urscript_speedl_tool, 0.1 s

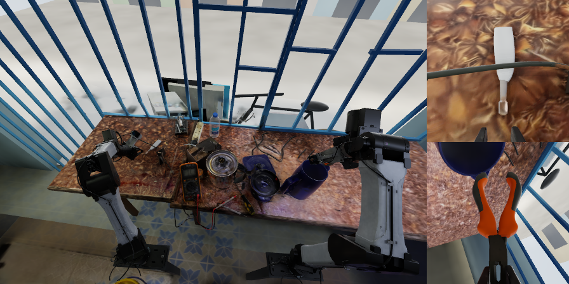R 474 471 356, 52 73 45, -19 -41 89, 15. L -410 795 604, 34 74 58, 85 3 -53, 23. Camera 858, 2 76 65, 100 -2 0

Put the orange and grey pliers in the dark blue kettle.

speedl(in_tool([-0.002, -0.004, -0.004, 0.00, 0.00, 0.00]), a=5) # right
rq_move(255) # right
speedl(in_tool([-0.009, -0.004, -0.006, 0.00, 0.00, 0.00]), a=5) # left
rq_move(191) # left
